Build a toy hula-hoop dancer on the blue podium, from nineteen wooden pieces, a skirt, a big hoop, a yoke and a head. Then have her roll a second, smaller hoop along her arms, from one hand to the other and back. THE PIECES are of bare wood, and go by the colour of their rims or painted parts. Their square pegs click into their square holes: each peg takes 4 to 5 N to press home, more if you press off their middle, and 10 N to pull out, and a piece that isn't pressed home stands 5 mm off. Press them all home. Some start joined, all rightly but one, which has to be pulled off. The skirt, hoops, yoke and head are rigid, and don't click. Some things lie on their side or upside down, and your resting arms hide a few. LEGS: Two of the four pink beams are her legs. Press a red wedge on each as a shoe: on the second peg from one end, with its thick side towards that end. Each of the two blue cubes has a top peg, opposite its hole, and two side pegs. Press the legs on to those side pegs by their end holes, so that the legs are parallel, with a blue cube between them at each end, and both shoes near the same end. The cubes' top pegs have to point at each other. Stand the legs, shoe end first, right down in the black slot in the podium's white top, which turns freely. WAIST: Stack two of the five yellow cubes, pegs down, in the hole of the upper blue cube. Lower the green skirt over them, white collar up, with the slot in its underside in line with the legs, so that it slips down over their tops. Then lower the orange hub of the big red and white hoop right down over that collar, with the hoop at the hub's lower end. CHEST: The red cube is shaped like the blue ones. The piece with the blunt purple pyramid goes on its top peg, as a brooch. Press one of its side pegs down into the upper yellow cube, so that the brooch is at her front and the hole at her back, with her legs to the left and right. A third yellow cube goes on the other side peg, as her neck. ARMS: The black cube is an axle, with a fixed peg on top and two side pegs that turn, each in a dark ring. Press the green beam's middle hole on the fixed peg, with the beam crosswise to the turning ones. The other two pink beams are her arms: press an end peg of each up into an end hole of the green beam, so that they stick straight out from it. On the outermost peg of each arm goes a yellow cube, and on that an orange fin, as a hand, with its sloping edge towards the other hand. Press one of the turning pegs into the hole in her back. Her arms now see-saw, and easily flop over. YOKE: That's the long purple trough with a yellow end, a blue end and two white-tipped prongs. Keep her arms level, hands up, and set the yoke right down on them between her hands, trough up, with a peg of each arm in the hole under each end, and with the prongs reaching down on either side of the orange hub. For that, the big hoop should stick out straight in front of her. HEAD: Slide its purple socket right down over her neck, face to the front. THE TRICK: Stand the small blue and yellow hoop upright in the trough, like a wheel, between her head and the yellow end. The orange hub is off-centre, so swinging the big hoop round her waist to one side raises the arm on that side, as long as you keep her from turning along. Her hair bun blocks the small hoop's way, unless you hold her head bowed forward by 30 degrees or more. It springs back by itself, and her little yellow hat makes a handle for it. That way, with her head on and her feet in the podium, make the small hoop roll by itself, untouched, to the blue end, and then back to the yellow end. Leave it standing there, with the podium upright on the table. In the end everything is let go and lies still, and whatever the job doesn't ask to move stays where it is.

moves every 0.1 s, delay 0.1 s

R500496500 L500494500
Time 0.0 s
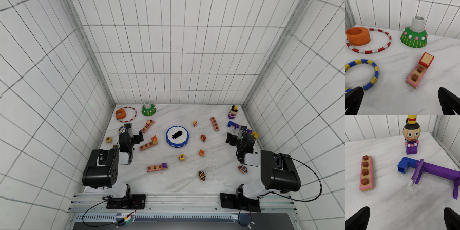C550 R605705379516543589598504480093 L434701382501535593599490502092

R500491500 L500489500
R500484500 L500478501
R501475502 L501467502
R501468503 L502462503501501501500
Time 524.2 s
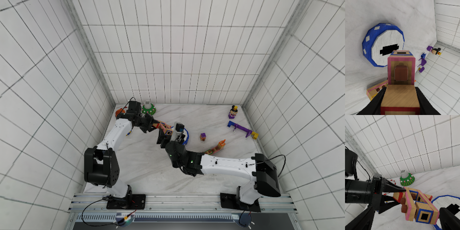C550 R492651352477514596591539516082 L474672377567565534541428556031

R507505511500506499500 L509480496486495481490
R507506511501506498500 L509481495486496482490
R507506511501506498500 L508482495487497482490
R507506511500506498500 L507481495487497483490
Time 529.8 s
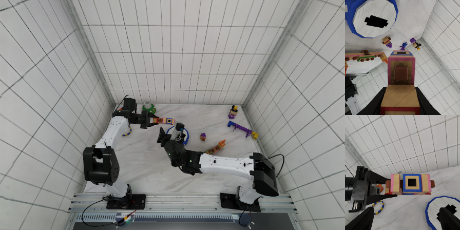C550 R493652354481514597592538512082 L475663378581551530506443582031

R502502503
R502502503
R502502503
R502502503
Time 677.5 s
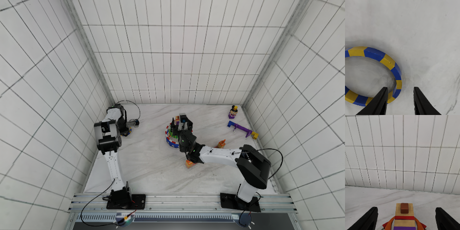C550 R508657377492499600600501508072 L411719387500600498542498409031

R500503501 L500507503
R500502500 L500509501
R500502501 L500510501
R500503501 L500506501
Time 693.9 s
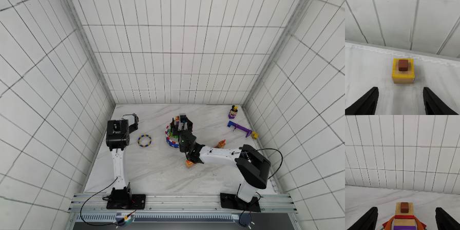C550 R508658377492499600600501508072 L391717381415550484482502598055

L500498501
L500498501
L494501500
L488504500
L488504500
L488506499
L490506501
L491506501
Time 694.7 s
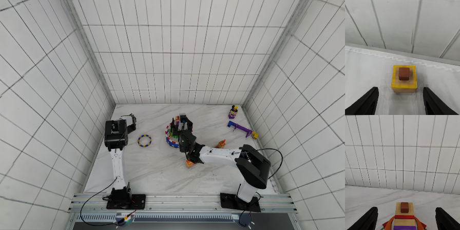C550 R508658377492499600600501508072 L388719380415550482481503598055

L492504502
L492503502
L492502503503501501500
L492503502503501501500
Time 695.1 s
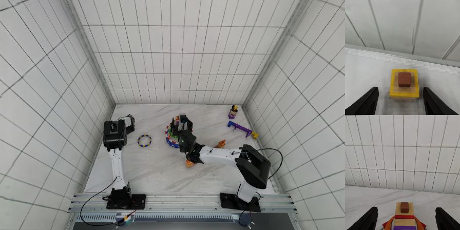C550 R508658377492499600600501508072 L385721379415550482481503598055

L491502502
L494499504503501501500
L496497505503501501500
L499496505503501501500
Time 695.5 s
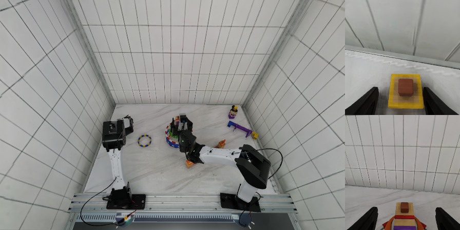C550 R508658377492499600600501508072 L383723379415550483482503598055

L500496504
L500496503
L500496503
L500496503
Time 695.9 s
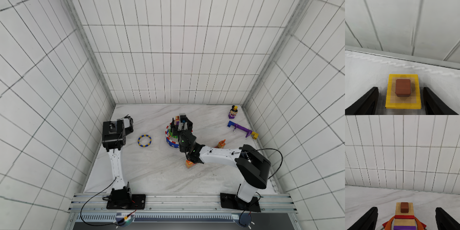C550 R508658377492499600600501508072 L383723379415550483482503598055

L500496502
L500495502
L500495502
L500495503
L500495503
L500495503
L499492505504500500500
L499488507506500501500
L499488507506500501500
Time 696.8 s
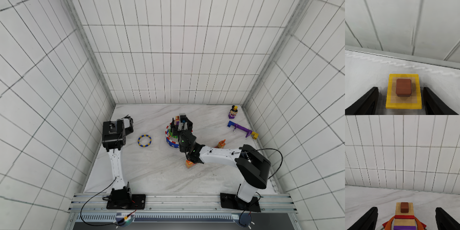C550 R508658377492499600600501508072 L383723379415550483482503598055

L499488507506500500500
L500491504504500500500
L500493502502500500500
L501495501
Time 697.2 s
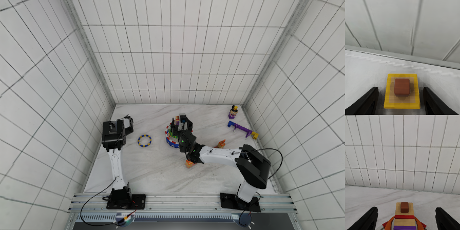C550 R508658377492499600600501508072 L383723380415550484482502598055

L501495501
L501495501
L501495502
L500495502
L500495502
L501495502
L501495502
L500495502
L501495502
L501495502
L501495502
L501495502
L500495502
L500495502502500500460
L500495501502500500460
L500495501502500500464
L500495502502500500470
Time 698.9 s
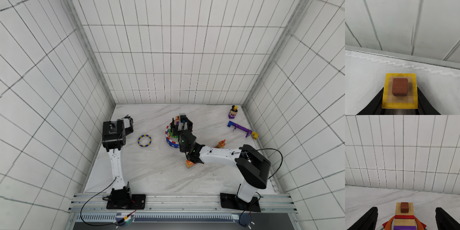C550 R508658377492499600600501508072 L383723379415550484482503598031

L500494503502500500470
L500494503502500500470
L500494503
L500494503
L500494503
L500494503
L500495502
L500496502
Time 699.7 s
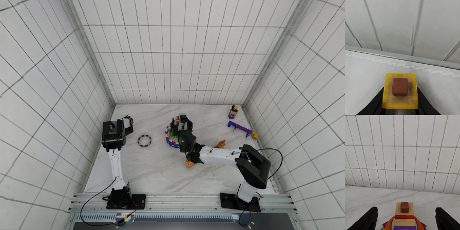C550 R508658377492499600600501508072 L383722379415550484482502598031

L500498501
hold
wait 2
R502497500499499499500 L501493501
R504495499498497498500 L501486501
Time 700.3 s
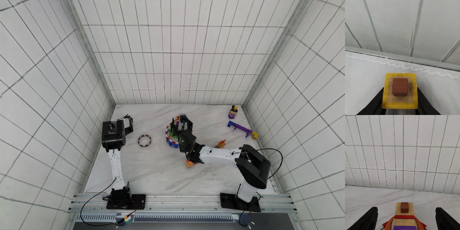C550 R508658377492499600600501508072 L383722380415550484482501598031

R507492496496494497500 L503475502500501499490
R509487492495491497500 L505467504500502498490
R514486489494488498500 L510464505498504495490
R516491487492487498500 L516465504495506492490
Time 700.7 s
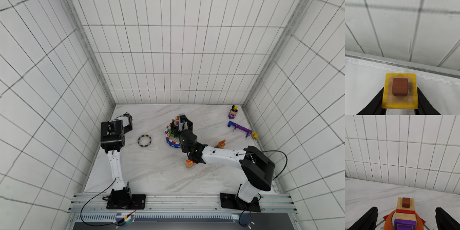C550 R508657375485504599599496515072 L383714380415550485483500598031

R515503484489485497500 L524473503492510487490
R513513482487483496500 L532479504489514483490
R513521481485483496500 L538485504488517480490
R513526480485483497500 L540487506488518479490
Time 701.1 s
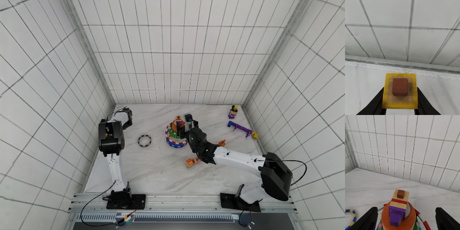C550 R513657372472514595596495529072 L388703381419557490491505599031

R511527481486485498500 L540489506488519479490
R509526482487487500500 L541490506488521479490
R505519486490490501500 L541491506489522479490
R504512489493493502500 L541490506490523479490
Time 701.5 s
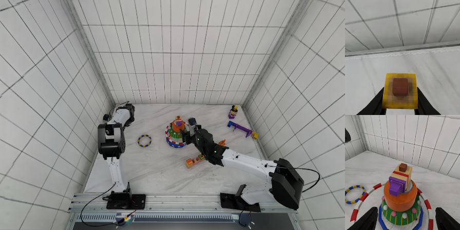C550 R517666367461529587591496542072 L399697382428570497511515598031

R503503493496495503500 L541489507491523480490
R503497496498498503500 L542489508492524481490
R504493498500499503500 L543489508493525482490
R504491499501500503500 L543490508493526482490
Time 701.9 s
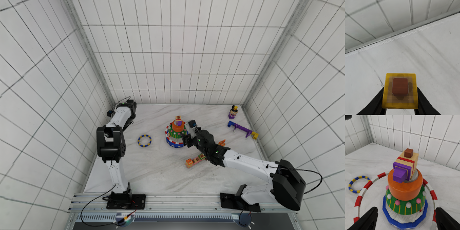C550 R517671365456534583588498547072 L409692383441581505534519592031

R504490500501501504500 L543489508494526482490
R505490500501501503500 L542488508495526483490
R505490500501501503500 L543487508497527483490
R505490500501501503500 L543487508498527484490
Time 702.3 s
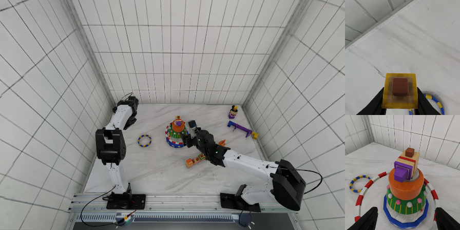C550 R517671365456534583588498548073 L420688384455589512557517581031

R504489500502501504500 L543486509499528484490
R504489500502501504500 L544486510499528485490
R504489500502501504500 L544486509500529485490
R505489501502501504500 L544485509501529485490
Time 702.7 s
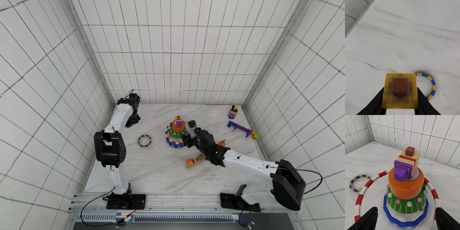C550 R517671365456535583588498548073 L429684384469593518574512566031

R504489501502501504500 L544485508502529486490
R504489501502501504500 L544483509503529486490
R505488501502501504500 L545483509504529486490
R505488501502501504500 L545482509505529486490
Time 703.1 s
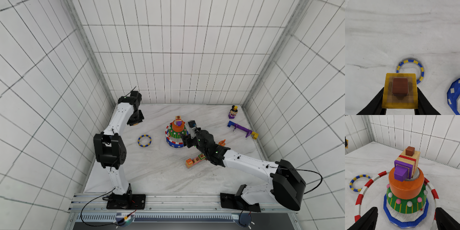C550 R517671365456535583588498548073 L440679384486596524591503542031

R505489501502501504500 L545482509506529486490
R504489500502501504500 L545481509507530486490
R504488500502501504500 L545480509508530487490
R504489500502502504500 L545479509509530487490
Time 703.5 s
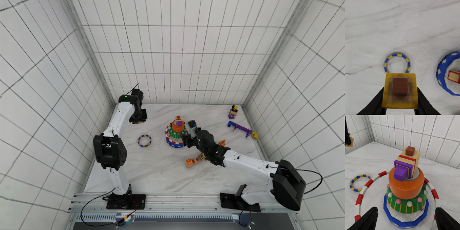C550 R517671365456535582588498548073 L449675384502596527598493518031

R504488500502502504500 L546479509510530487490
R505488501502502504500 L546478509510530486490
R505488501502502503500 L546478509511530486490
R504488501502501503500 L546477509512530486490
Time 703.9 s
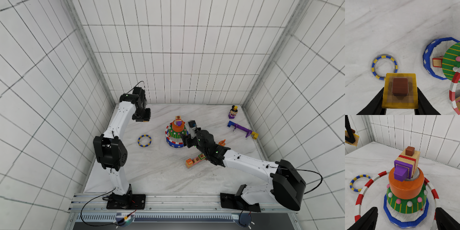C550 R517671365456535582588499548073 L458671384517594529598484492031

R504488501502501503500 L546478508513530486490
R504488500502501503500 L546478508514530486490
R504488501502501503500 L546476509515530486490
R504488501502501503500 L547474510516530486490
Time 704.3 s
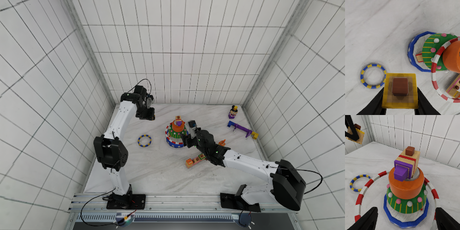C550 R517671365456535582588499548073 L466667383531591528593478470031

R504488501502501503500 L547474509517530485490
R504488500502501503500 L547477509516530485490
R504488501502501503500 L545480508515528486490
R504489501502501503500 L544480508515527486490
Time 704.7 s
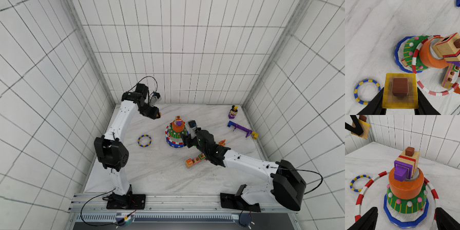C550 R517671365455535583588499548073 L475661383547584529579475443031

R503492501502501503500 L543483509515526486490
R503492501502501503500 L542487509514526487490
R503492501502501503500 L541488509514525487490
R503492501502501503500 L540488508514525487490
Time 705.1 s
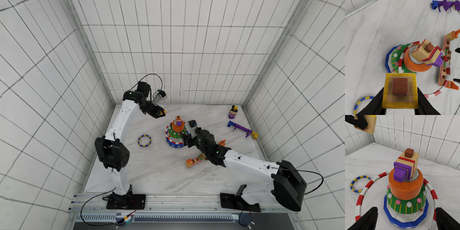C550 R517670365455534583588499548073 L482656382558577527563478426031

R503492501501501503500 L540487507514524486490
R502493501501501502500 L539486507514524486490
R501494501 L539486506515524486490
R500496501 L539487506515524486490
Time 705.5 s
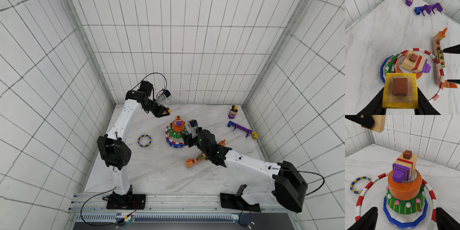C550 R518669365456533583588499547073 L489654382568570523547483413031

R500496501 L540488504516524485490
R500496501 L540487504516524485490
R500496501 L533490505513520487490
R500496501 L530495505512518487490
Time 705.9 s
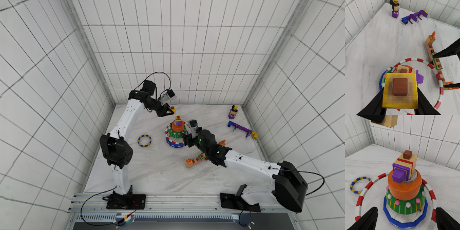C550 R518669365456533583588499547073 L496651382576562518530491405031

R500496501 L528499504511517487490
R500496501 L526501503509515488490
R500496501 L523506502506513490490
R500496501 L520507503505511491490
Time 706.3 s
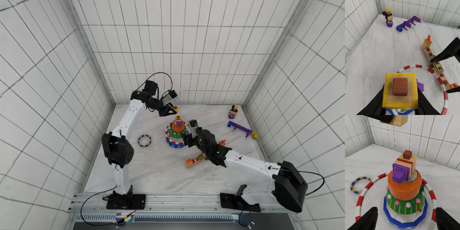C550 R518669365456533583588500547073 L499651382581557515519498402031

R500496501 L518510503504510492490
R500496501 L517511502503509492490
R500496501 L516510502502508493490
R500497500 L515509501502507493490
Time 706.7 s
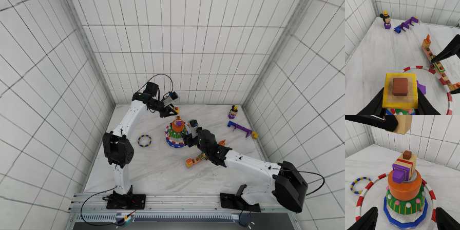C550 R518669365456533583588500547073 L500653382582555513516500401031

L515505501502507493490
L514503501502507493490
L514498501502506493490
L514498501502506493490
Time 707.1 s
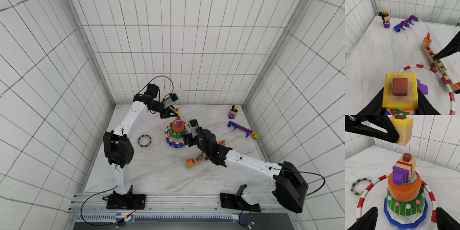C550 R518668365455532583588500547073 L501656382582555513515500401031

L514498500502506493490
L514499500501506493490
L513499500501506493490
L513499499501506493490
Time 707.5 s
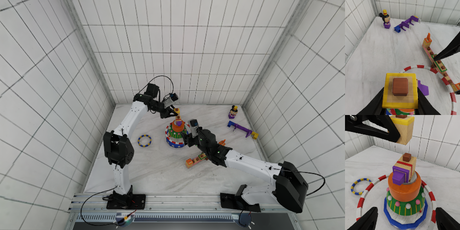C550 R518668365455532583588500547073 L501655383582555513515501401031

L513499499501506493490
L513499499501506493490
L513499499501506493490
L513498499501506493490
L511499499500505494490
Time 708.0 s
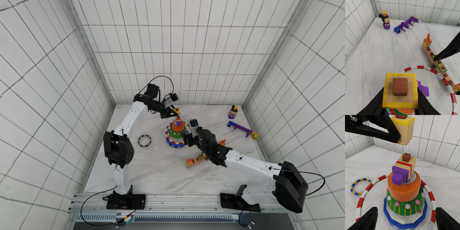C550 R518668365456532584588500547073 L502655383583554513514501401031

L510499500500505495490
L509500500500505495490
L509500500500505495490
L509500500500504495490
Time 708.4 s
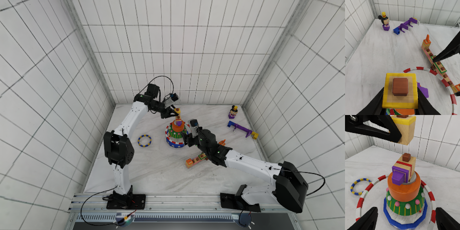C550 R518668365456532584588500547073 L502655383584554512513501401031

L509500500500504495490
L509500500500504495490
L509501500500504495490
L509501500499504496490
L509501499499504496490
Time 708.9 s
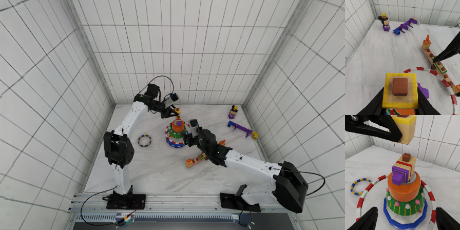C550 R518668365456532584588500547073 L502655383584553512513502401031

L508500499499504496490
L508500499499504496490
L508500500499504496490
L508504500500504495490
L508508499500505495490
L508508500500505495490
L507506500501504495490
L507504501502504495490
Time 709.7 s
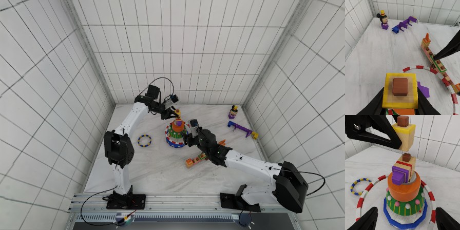C550 R518668365456532584588500547073 L502658382584554511513501401031

L506506501501504495490
L506501501502504495490
L506499501502504495490
L506499500502504495490
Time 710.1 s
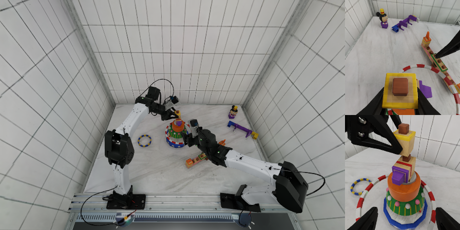C550 R518668365456532584588500547073 L502660383584554511513500401031

L506500500502504495490
L506500500501504495490
L506498500502504495490
L506497500502504495490
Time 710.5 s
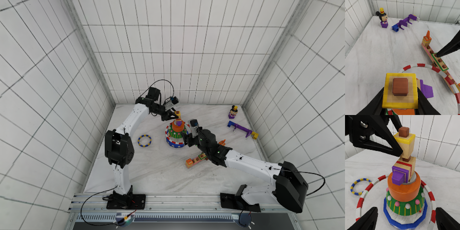C550 R518668365456532584588500547073 L502661383584554511512500401031

L506498499501504495490
L506497499501504495490
L506497499501504495490
L506497499501504495490
L506497499501504495490
L506497499501504495490
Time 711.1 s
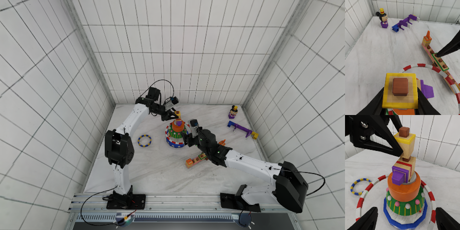C550 R518668365456532584588500547073 L503661383584553511512501401031

L505498500501503495490
L503500500500502497490
L502501501
hold
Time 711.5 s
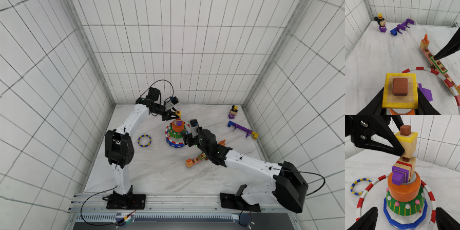C550 R518668365456532584588500547073 L504661382586550509509502400031

L501501501
L501501501
L501501501
L501502501
L501502501
L500502502
L500502501
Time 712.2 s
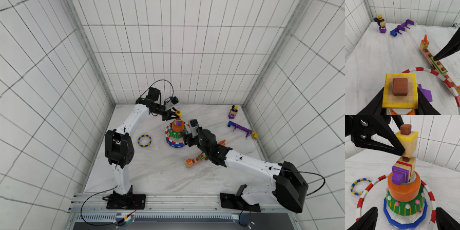C550 R518668365456532584588500547073 L504660382586549509509502400031

L500502501
L502502500
L503502500
L502502500
L502502500
L502502500
L502502500
L502502500
L502502500
L502502500
L502502499
L501502500
L501502500
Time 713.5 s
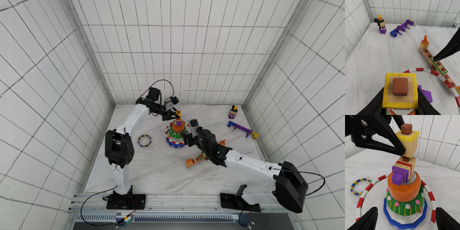C550 R518668365456532584588500547073 L504660382587549509509502400031

L500502501
L500502501
L500502501
hold
L500502501
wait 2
L499503502
L498504502
L498504502
L498504502
L498504502
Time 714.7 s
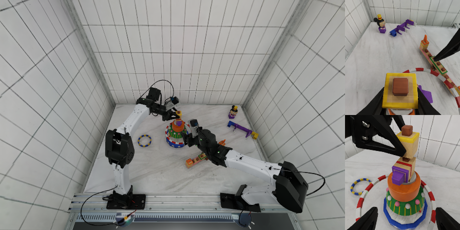C550 R518668365456532584588500547073 L504661382587549508509502400031

L498505502
L498506501
L499507501
L499508500
L499507501
L497518500498499502490
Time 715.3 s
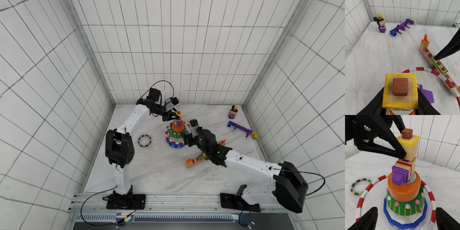C550 R518668365456532584588500547073 L504662383586550508509501400031

L495529500495498504490
L493535499493497507490
L490542498489495510490
L489539498490495511490
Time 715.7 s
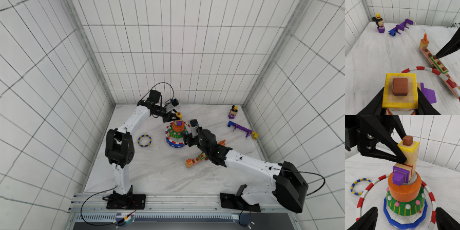C550 R518668365456532584588500547073 L505664382587548507508501400031

L489538498490495511490
L490538498490496510490
L490538499491496510490
L490537498491496510490
L490538498491496510490
L491525499493496508490
L493513499496497506490
L495501500499498503490
L497490501501499502490
L497491501
